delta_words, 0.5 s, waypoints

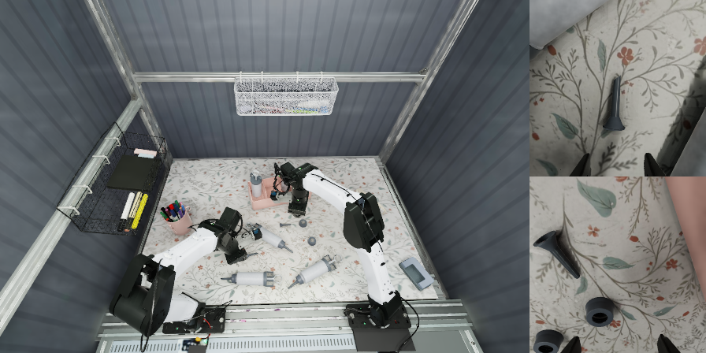R 138 824 512, 7 99 7, 26 -8 96, 57. L -88 848 333, 33 94 9, 39 -5 -92, 38. Camera 900, 0 77 64, 100 0 0

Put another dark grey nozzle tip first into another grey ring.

R right 20 down 19 near 23 tipnear 6 tipright 5 close 1 L right 7 up 2 away 6 tipaway 4 cw 4 tipright 3 close 1
